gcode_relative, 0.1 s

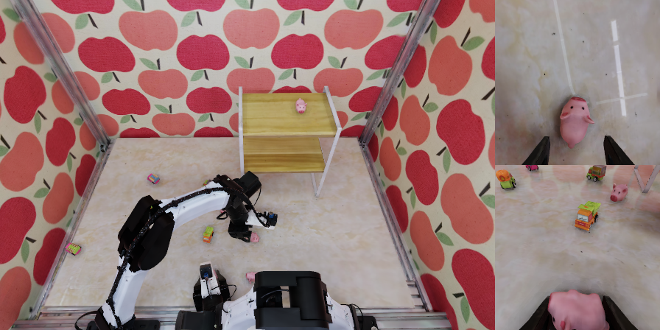R 152 73 13, 87 20 -45, 22 -97 0, 49. L 283 -50 44, -13 -29 -95, -98 17 8, 53. Camera -110 -40 890, 63 -1 -78, -2 -100 0

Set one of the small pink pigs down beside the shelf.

T1 G91 G1 X-0.6 Y0.4 Z0.0 A0.0 B0.0 C0.0 S40.0
T2 G91 G1 X3.9 Y10.7 Z4.9 A0.4 B0.3 C4.1 S52.9
